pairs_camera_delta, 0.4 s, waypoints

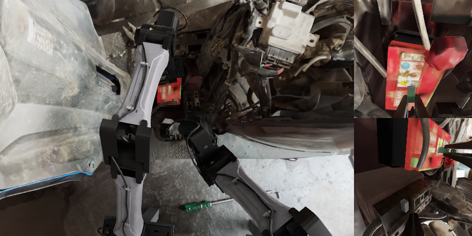R 61 -24 756, -6 -62 78, -12 -77 -63, 0. L -27 -118 780, 8 23 97, 98 -18 -4, 10. Camera 785, -6 -17 -98

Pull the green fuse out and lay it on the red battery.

R: position x=+26 y=+31 z=-90 rotation rx=+3.4 ry=-2.8 rz=-2.5 | L: position x=+3 y=+7 z=+4 rotation rx=-2.0 ry=-0.2 rz=+1.8 grip=-6
